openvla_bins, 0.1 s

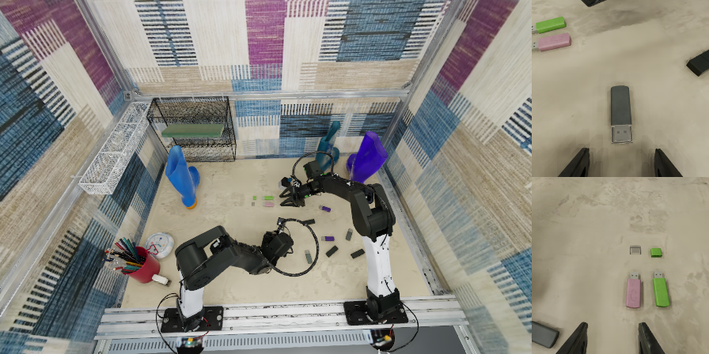R 73 101 981, -83 38 42, -2 -76 65, 40. L 55 245 933, 25 -20 95, 95 26 -19, 49. Camera 896, -1 -64 -77

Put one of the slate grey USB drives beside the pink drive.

128 128 128 128 128 128 109 128 128 128 127 128 128 136
